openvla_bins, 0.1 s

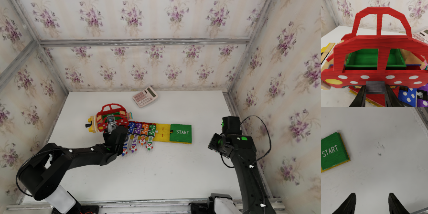R 261 182 786, 4 27 96, 87 46 -16, 50. L -251 109 913, -30 -44 85, 95 -21 22, 28. Camera 878, 1 -65 -76

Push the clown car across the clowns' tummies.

128 128 128 128 128 128 135 128 128 128 128 128 128 0
